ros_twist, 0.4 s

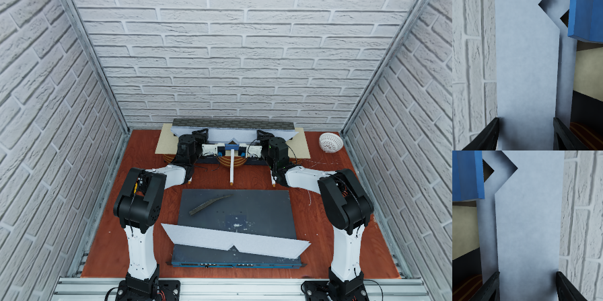R 541 -82 165, 94 26 -24, 25 0 97, 59. L 547 142 164, 91 -34 -23, -25 0 -97, 59. Camera -118 64 890, 63 -1 -78, 0 -100 1

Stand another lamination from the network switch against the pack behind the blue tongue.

right_twist: {linear: {x: 0.008, y: -0.001, z: -0.022}, angular: {x: 0.00, y: -0.01, z: -0.01}}
right_gripper: {position: 0.042}
left_twist: {linear: {x: 0.005, y: -0.001, z: -0.021}, angular: {x: 0.00, y: 0.00, z: 0.00}}
left_gripper: {position: 0.042}
